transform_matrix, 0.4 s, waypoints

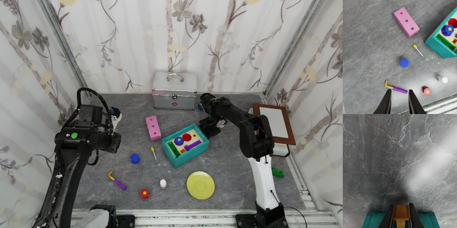R 409 -130 26, -7 12 -99, -87 -50 0, 23. L 243 267 263, 49 -17 -85, -33 -94 0, 25. Camera -127 59 881, 63 -1 -78, -1 -100 0
right matrix: 0.496 -0.866 -0.070 0.409 -0.858 -0.501 0.117 -0.130 -0.136 0.002 -0.991 0.026; gripper: 0.023
left matrix: 0.806 -0.329 0.492 0.243 -0.281 -0.944 -0.171 0.267 0.521 0.000 -0.854 0.263; gripper: 0.025

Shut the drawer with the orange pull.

right matrix: 0.495 -0.865 -0.074 0.409 -0.857 -0.501 0.120 -0.130 -0.141 0.004 -0.990 0.026; gripper: 0.038
left matrix: 0.805 -0.336 0.488 0.243 -0.287 -0.942 -0.175 0.267 0.519 0.001 -0.855 0.263
